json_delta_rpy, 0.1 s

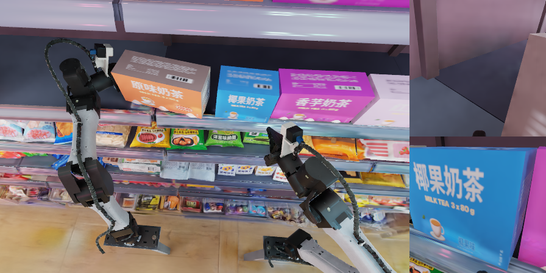R 276 -141 324, 90 43 -3, 43 -90 1, 0. L 490 314 332, 64 -77 0, -76 -64 11, 0. Camera -81 27 894, 49 3 -87, 8 -100 1

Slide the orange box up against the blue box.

{"left": {"position": {"x": -3.3, "y": -1.8, "z": 0.2}, "rotation": {"roll": 0.0, "pitch": 0.0, "yaw": -0.3}}}
